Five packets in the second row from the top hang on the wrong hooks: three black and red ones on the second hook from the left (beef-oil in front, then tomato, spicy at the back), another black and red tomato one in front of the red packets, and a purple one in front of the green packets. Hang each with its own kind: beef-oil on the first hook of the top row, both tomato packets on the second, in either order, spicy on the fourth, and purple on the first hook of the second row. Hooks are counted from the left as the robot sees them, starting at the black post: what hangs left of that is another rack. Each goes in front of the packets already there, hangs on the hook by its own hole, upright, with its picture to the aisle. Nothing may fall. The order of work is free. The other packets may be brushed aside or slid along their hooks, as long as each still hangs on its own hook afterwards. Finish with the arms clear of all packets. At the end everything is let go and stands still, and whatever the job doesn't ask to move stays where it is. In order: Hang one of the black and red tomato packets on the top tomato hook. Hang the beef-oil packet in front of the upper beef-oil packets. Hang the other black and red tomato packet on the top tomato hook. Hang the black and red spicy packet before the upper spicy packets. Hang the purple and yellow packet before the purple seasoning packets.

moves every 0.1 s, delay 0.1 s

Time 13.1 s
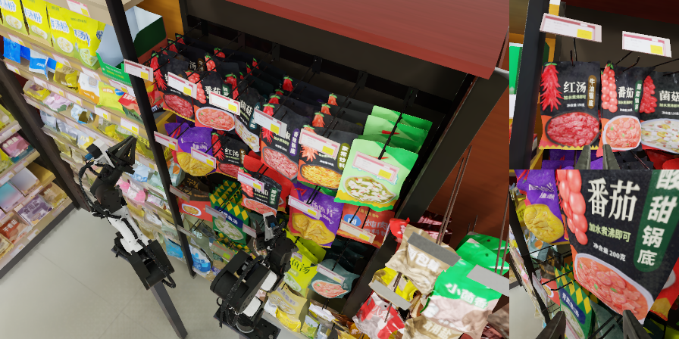C551 R511777421473510596596502527054 L411699451553449568576492436010

R509501484502493501511
R510501490503492502511
R513501493503495502506
R514494497506496499510
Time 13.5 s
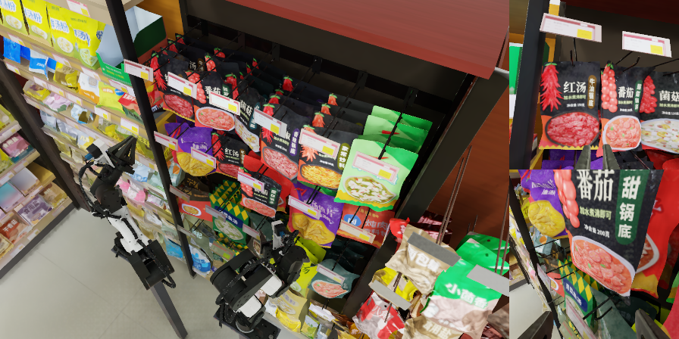C551 R515780415470510595595509529065 L411699451553449568576492436010

R514488501508496496509
R516488503508497496505
R516488504507497496500
R513488504507498496500
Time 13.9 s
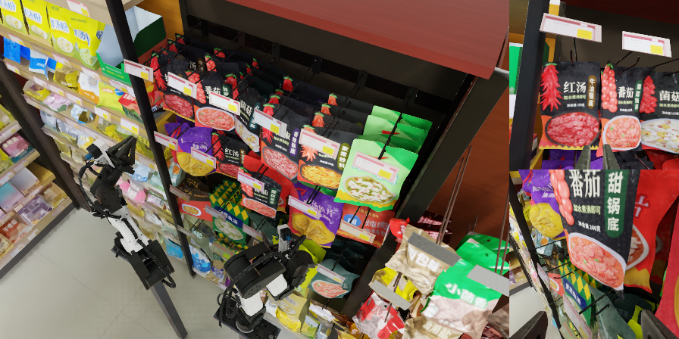C551 R518780414468506595595507531074 L411699451553449568576492436010

R513489503506498497506
R513491503505499497506
R514491503504499497500
R514491503504500497500
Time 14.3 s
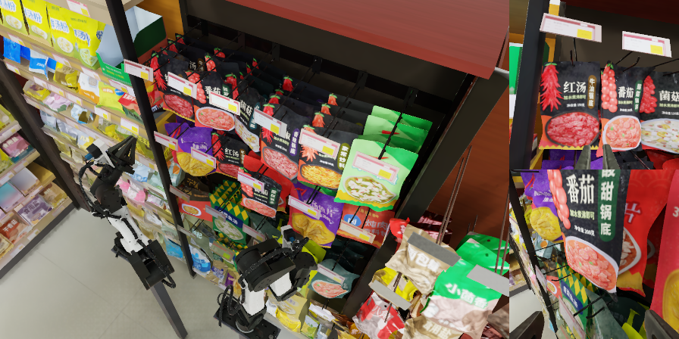C551 R521778414468503595595504532080 L411699451553449568576492436010

R511494503503500499500
R508496504
R506495504
R506495504
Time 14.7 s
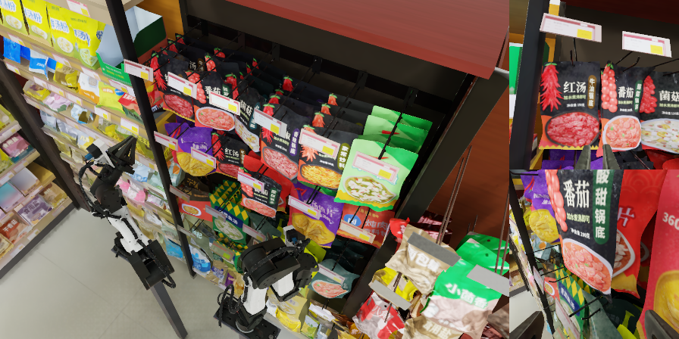C551 R522778414468502595595504532080 L411699451553449568576492436010

R506496504
R506497504
R505498504
R503499502
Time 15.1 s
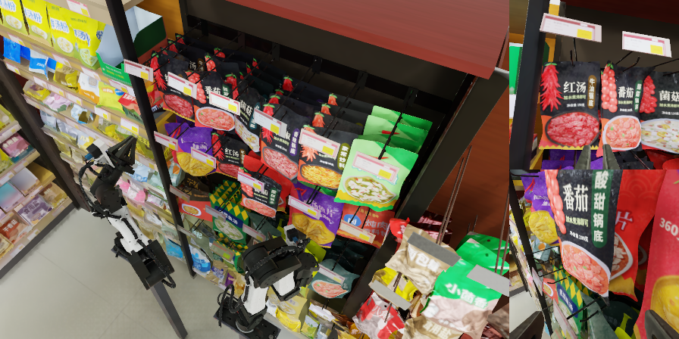C551 R523777415468501595595503532080 L411699451553449568576492436010

R502499501
hold
hold
hold
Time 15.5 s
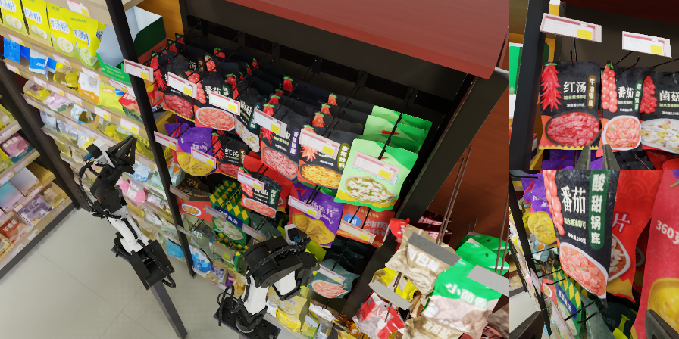C551 R524776415468501595595502532080 L411699451553449568576492436010

hold
R498502508500498500500
R496503516
R493504528500495500500
R491503535500495499500
R493503538500496499500
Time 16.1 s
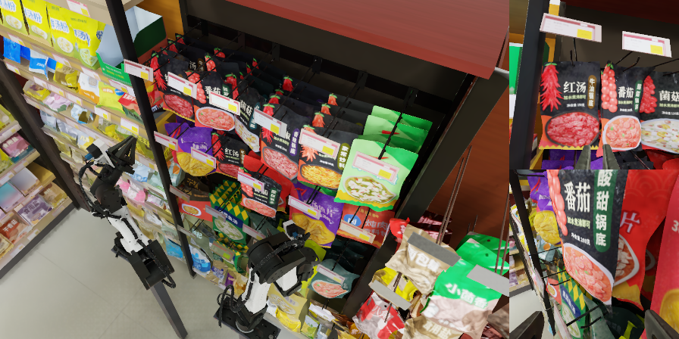C551 R521777421459501591591502541080 L411699451553449568576492436010

R495504536500498500500
R495506530499499501500
R494505525498500502500
R493502523
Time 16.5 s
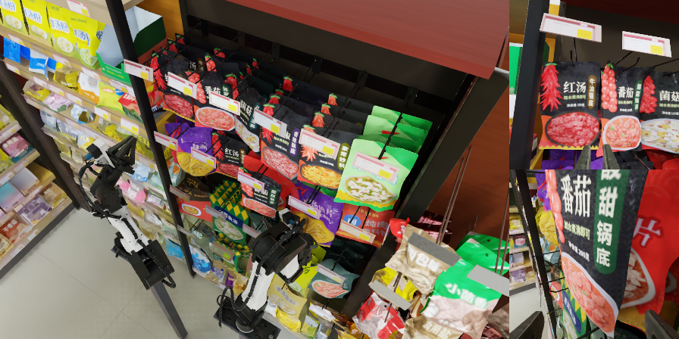C551 R517778431453500588588500547080 L411699451553449568576492436010

R492503523498502502500
R492505525498503503500
R493506526497504503500
R496505523497505502500
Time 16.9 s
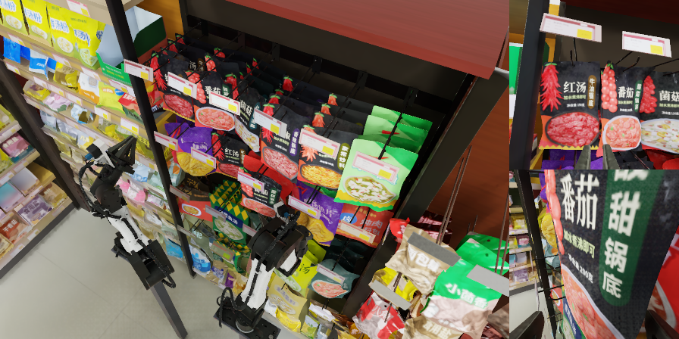C551 R513778438450500587587500550080 L411699451553449568576492436010

R499503518498505502500
R502505511497503502489
R502506506497502502489
R499505502497499502475
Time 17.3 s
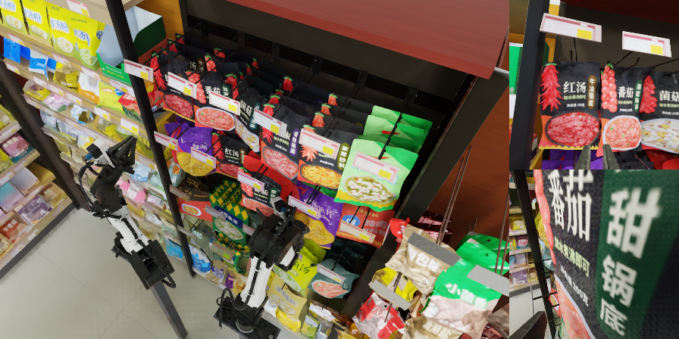C551 R512777441451500587587500549070 L411699451553449568576492436010

R497505499497496502481
R495506497497494502472
R494506496497492502481
R492506494497491502472
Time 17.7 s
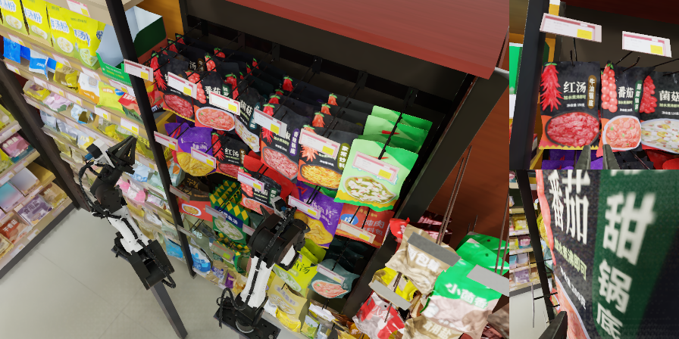C551 R511777441447500585585500553031 L411699451553449568576492436010

R492505494497491502481
R493505494497492502479
R493505495497493502484
R494505496498494501479
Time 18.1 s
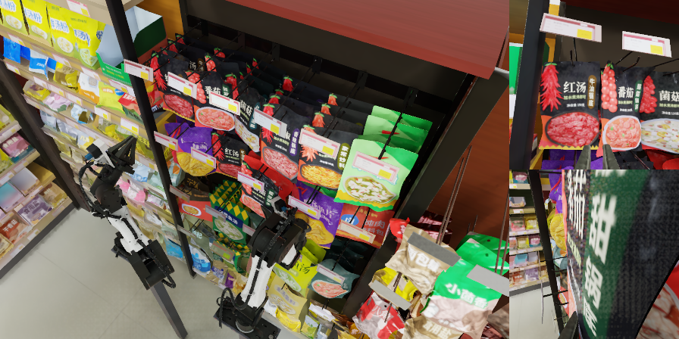C551 R510777440443500582582501557021 L411699451553449568576492436010

R495505496498495501480
R495505497498496501480
R495505497498497501490
R496505497498497500490
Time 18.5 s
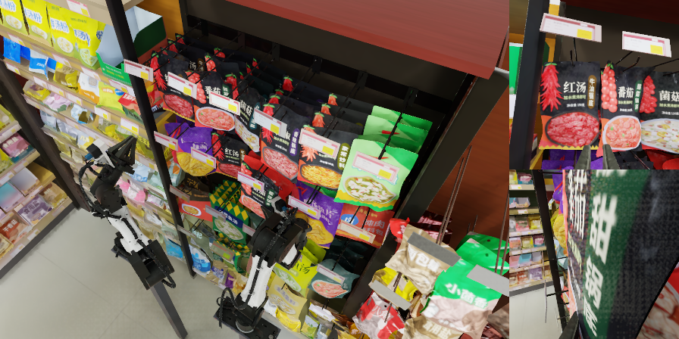C551 R510777440442500581581501558021 L411699451553449568576492436010

R496504496497497501490
R495503494496497502490
R493501492494497504490
R492499490493497505490
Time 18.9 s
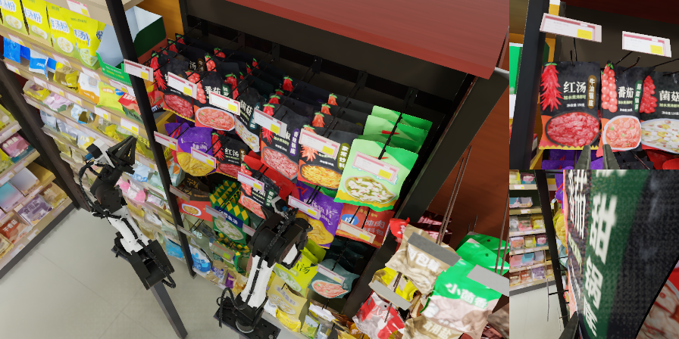C551 R510778439440500580580503560021 L411699451553449568576492436010

R491499488492497506490
R491499489492498506490
R491498489492498506490
R491497489492498506490
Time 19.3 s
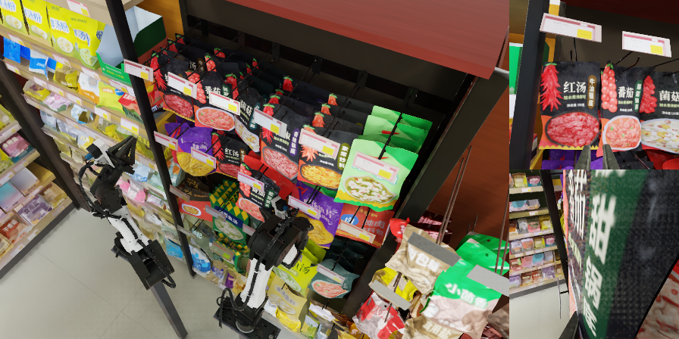C551 R508777437437502577577511563021 L411699451553449568576492436010

R493497490493499505490
R495498492495500503490
R496499494497501502490
R497499496
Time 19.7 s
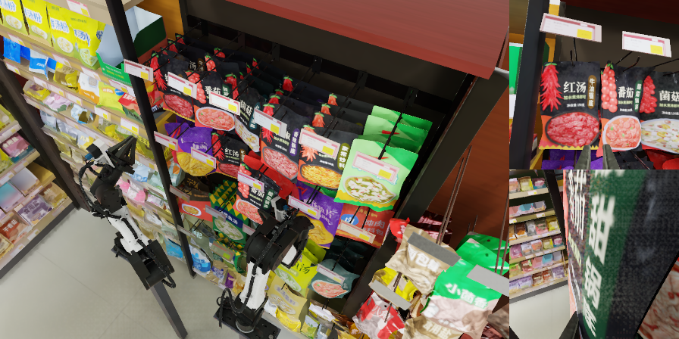C551 R507777435435503576575516564021 L411699451553449568576492436010

R497499496
R498499496
R498499497
hold
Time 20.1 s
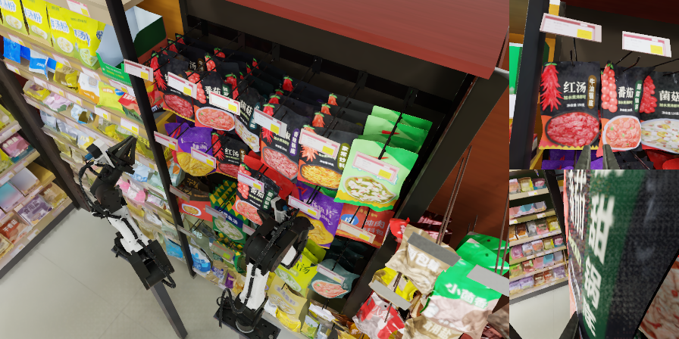C551 R506777434435503576575518564021 L411699451553449568576492436010

hold
hold
hold
hold
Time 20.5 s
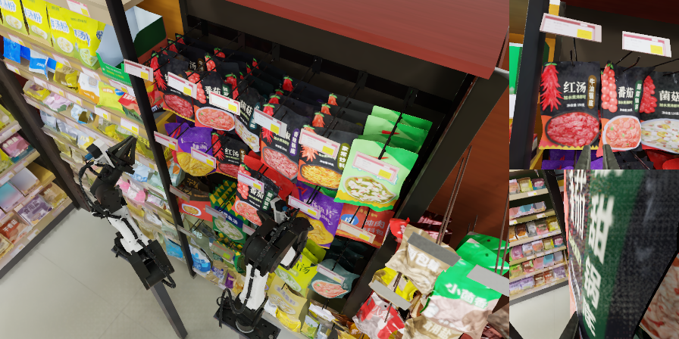C551 R506777434435503576575518563021 L411699451553449568576492436010

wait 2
R500498500
R500498499
R499497496
R497496493499499500490
R496495491499499501490
R495494490499499501490
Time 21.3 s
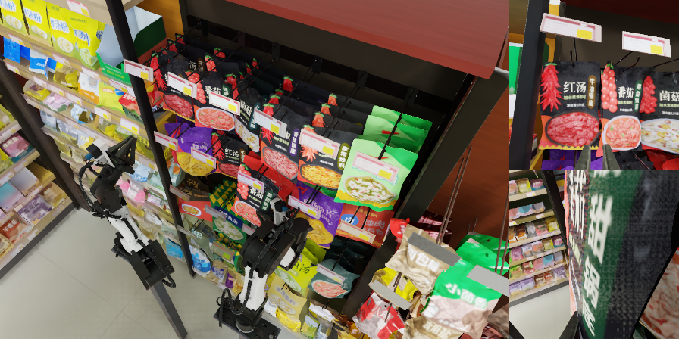C551 R505776433436504577576521562020 L411699451553449568576492436010

R495493490
R495490490500499501490
R496489490
R496488491
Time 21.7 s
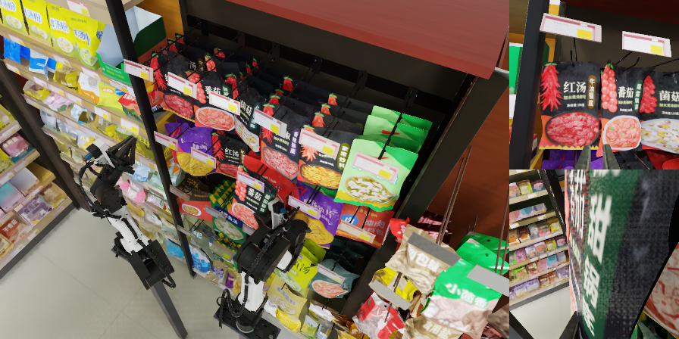C551 R503775430436505577575525561020 L411699451553449568576492436010

R496487491
R496486491502498499490
R496485490503498499490
R496485490503498498490
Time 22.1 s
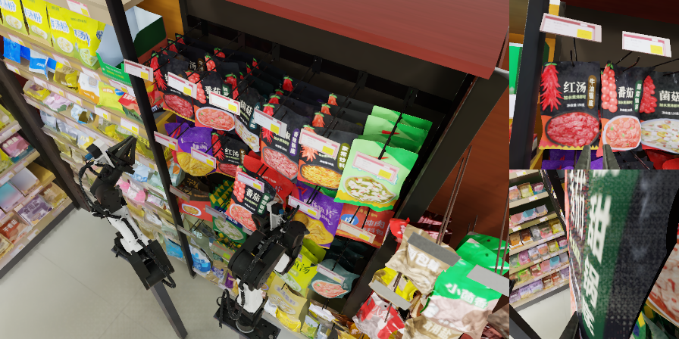C551 R501773427436505577575528560020 L411699451553449568576492436010

R496488491504498498490
R497489492505497497490
R498491494505497497490
R499492496505497497490
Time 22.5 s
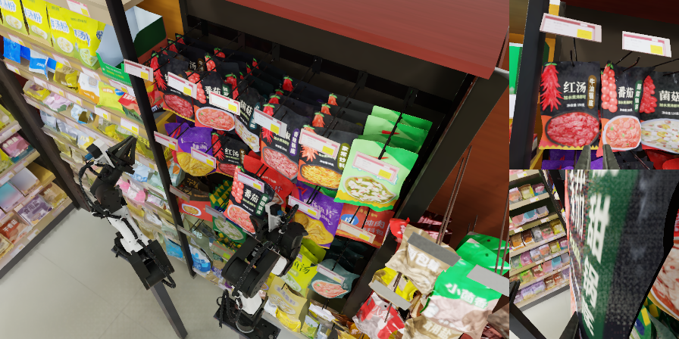C551 R499772425436506577575529560020 L411699451553449568576492436010

R499492497505497497490
R500492497505497497490
R500492497505497497490
R500492497505497497490
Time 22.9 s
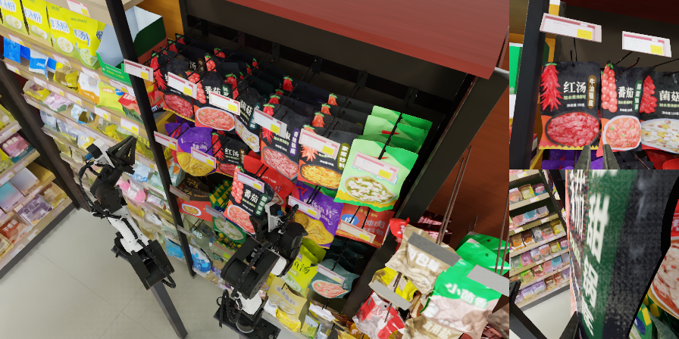C551 R499772425436506577575529560020 L411699451553449568576492436010

R500493498505497497490
R501494499504498498490
R502495500504499498490
R502495501503500498490
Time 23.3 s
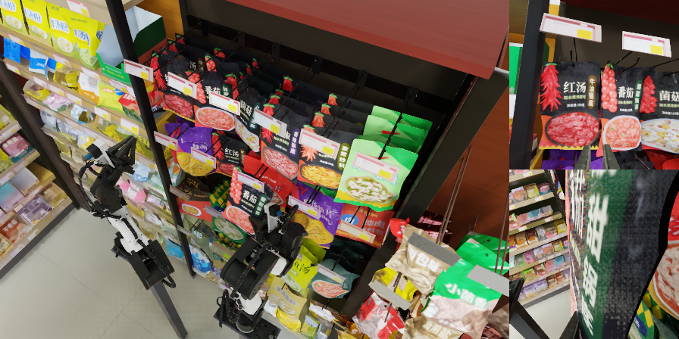C551 R499771424434504575573526563020 L411699451553449568576492436010

R502497502
R502499502
R502499502
R502499502
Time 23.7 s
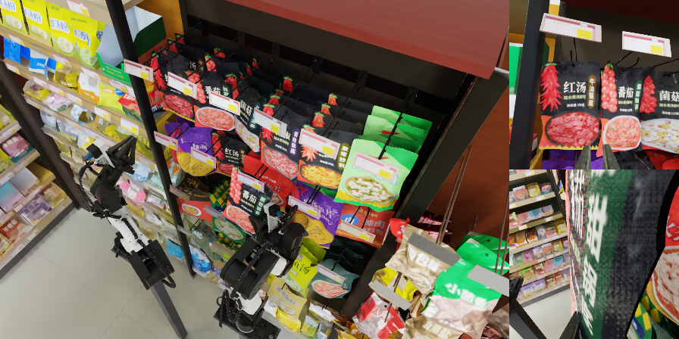C551 R499770424434504575574524563020 L411699451553449568576493436010

R502499502
R502499502
R501499502
R501499502
R501500502
R501500502
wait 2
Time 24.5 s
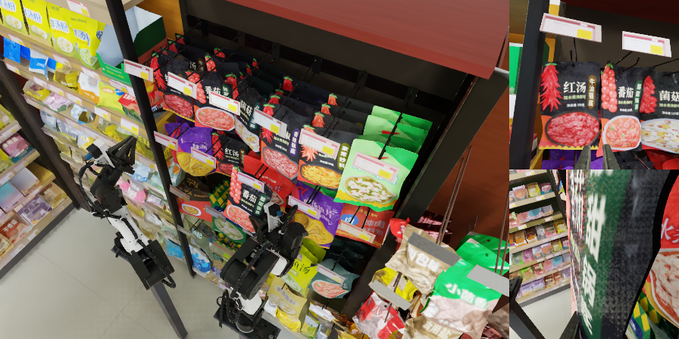C551 R499769424434504575574523563020 L411699451553449568576493436010

hold
R500506500
R500512499
R498519495496502501490
R495524491493503502490
R491528484488506504490
R489533478482508506490
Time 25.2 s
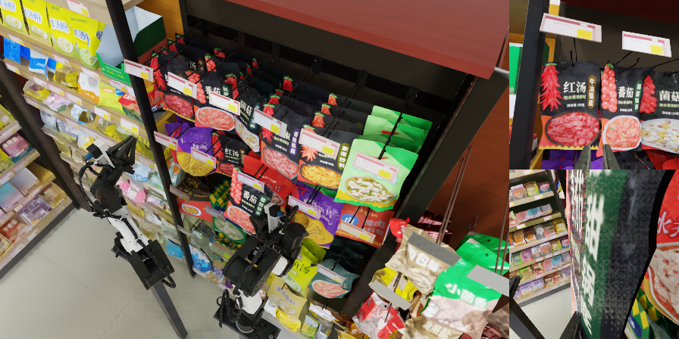C551 R499773424435506576575526561020 L411699451553449568576493436010

R486531476482508506490
R485530477482508505490
R482530478484507505490
R480527479487505503490
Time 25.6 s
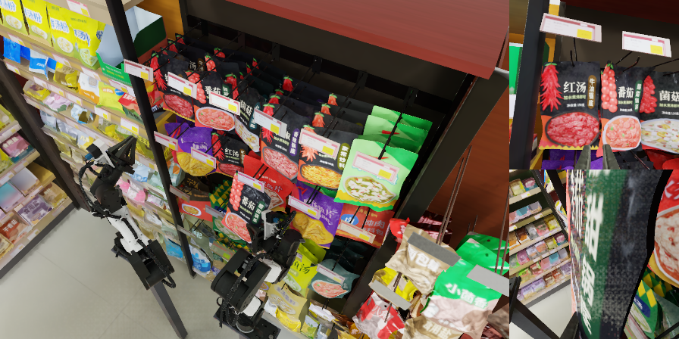C551 R495779418443514581579536550020 L411699451553449568576493436010

R480523480494500498490
R482520480500496494490
R483517479505493489490
R482515477509490485490
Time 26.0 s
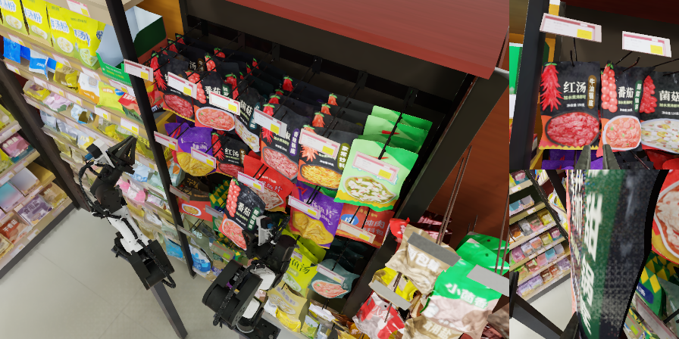C551 R493782415443517580580532550020 L411699451553449568576493436010

R478503482508489486490
R473494486506487489490
R468478495502487495490
R468466504498489498490
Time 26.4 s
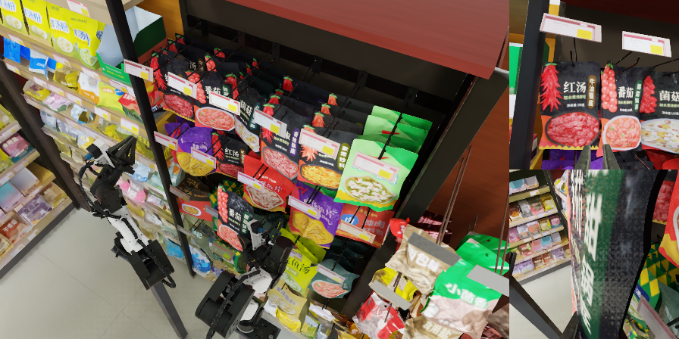C551 R486780413438519576578516560020 L411699451553449568576493436010

R469458510496492501490
R471457511492496503490
R472459510490498505490
R474459511489500505490
